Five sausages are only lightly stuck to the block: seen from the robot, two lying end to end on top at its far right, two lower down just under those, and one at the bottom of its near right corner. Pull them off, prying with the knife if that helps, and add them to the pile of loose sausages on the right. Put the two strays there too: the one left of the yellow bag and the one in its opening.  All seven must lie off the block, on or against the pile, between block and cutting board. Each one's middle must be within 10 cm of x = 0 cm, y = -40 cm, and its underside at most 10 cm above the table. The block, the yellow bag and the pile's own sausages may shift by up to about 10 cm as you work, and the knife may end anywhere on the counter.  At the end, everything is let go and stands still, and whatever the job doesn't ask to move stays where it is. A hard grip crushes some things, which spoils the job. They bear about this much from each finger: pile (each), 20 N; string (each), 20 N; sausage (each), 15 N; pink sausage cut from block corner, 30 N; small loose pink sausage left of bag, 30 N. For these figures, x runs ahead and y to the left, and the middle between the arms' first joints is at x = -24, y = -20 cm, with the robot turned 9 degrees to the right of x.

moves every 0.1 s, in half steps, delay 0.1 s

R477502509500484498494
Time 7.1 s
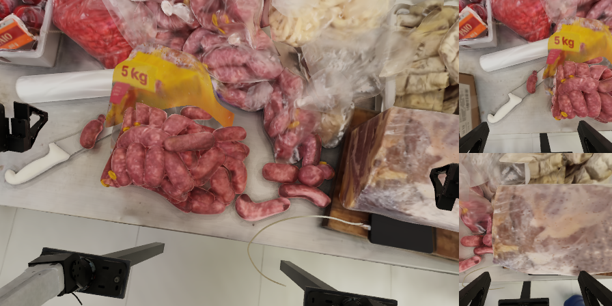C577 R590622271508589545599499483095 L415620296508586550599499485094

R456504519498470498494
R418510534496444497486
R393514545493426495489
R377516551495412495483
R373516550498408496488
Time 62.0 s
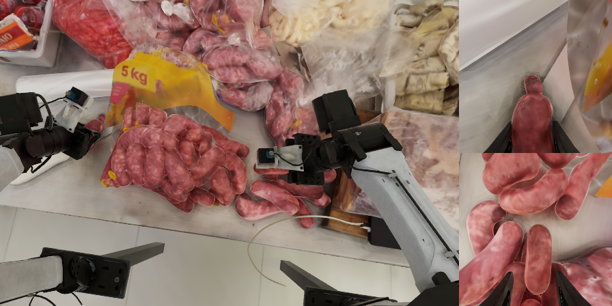C577 R529673281455589501500499600047 L414692310524587544589499454040

R553442373502548504506 L501500506502500502494
R562452362501558506508 L500500504502500500495
R569458369499564506506 L500502502500500500507
R591464386497572508506 L498484496
R608470394495576509500 L495464491
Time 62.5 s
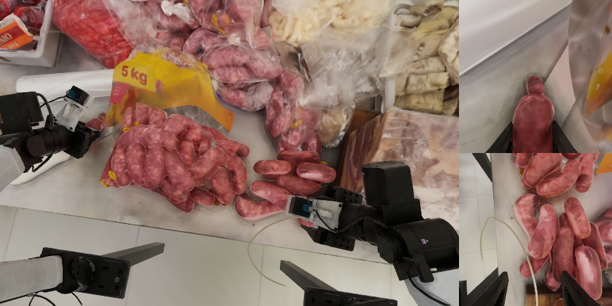C577 R540662257453586519529494596058 L414692311523587544589499454039

R624478412493576511500 L492426483
R625484418490568515500 L489388475
R597490436490546515500 L503360477506506501500
R560490450494522515500 L522360469506514501500
R513484472503496510500 L577394452498528498500
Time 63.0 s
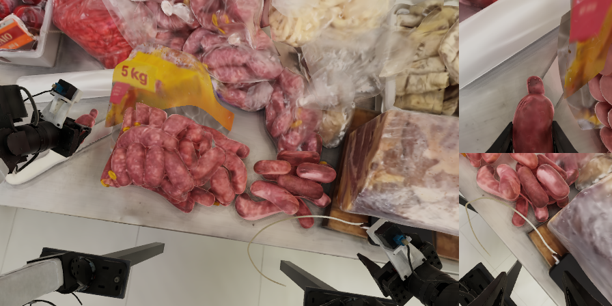C577 R568658242467584543578498563060 L413677309523586546589501455039

R497484488504488503500 L620422443494540497500
R485486496504486502500 L648436440494548497500
R490486499504490502500 L644434444496544497500
R494488501504494502500 L639428453500540498500
R496488500 L636426457502538498500
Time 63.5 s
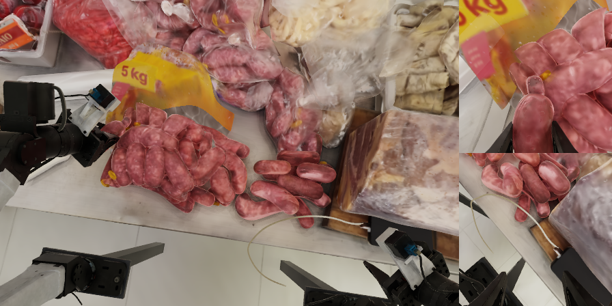C577 R569657240464583543576499565060 L442664299536587534569499428039

R498490500 L638434457502538498500
R498494500 L636444459502538498500
L638464461500536498500
L639476463500536498500
L641486465500534498500
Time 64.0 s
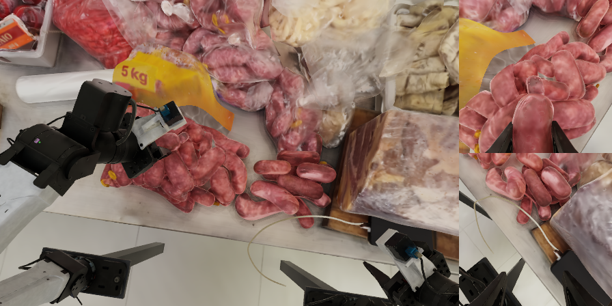C577 R569656240463582544575499566060 L470657291545586522546499411039

L643488470504532498500
L646496476505532495500
L649500480507530493500
L649508482507530491500
L653510481509532489500
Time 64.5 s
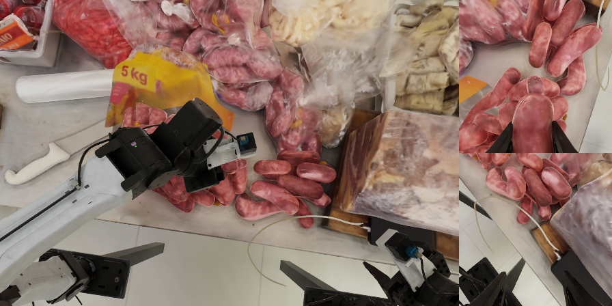C577 R569656240463582543575499566060 L500663281547588507521497402039

L653512479509532489500
L655510479506534487500
L631502484506530487500
L607496487506526487500
L562482493505518489500
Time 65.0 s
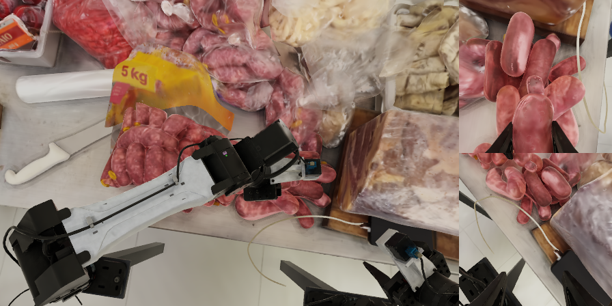C577 R569656240463582543575499566060 L528672276549587498501497400039

L534474498503512490500
L516470502503508492500
L510470503503506492500
L510472503503506492500
L510472503501506492500
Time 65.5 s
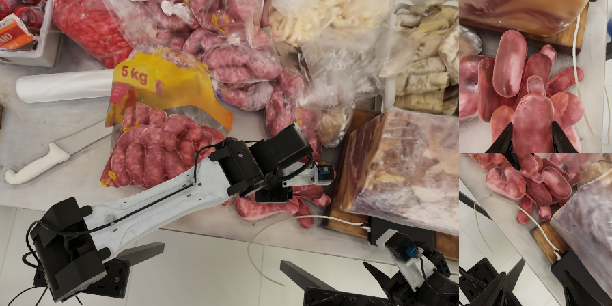C577 R569656240463582543575499566060 L532673275550587497497498400039

L508474503501504494500
L506478501
L500490498
L496500497
L496500498
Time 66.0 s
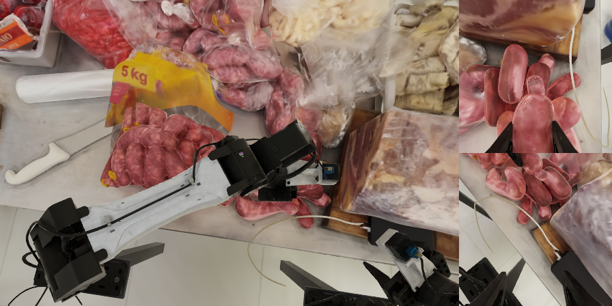C577 R569656240463582543575499566060 L534669275552585496494499400039

hold
hold
hold
hold
hold
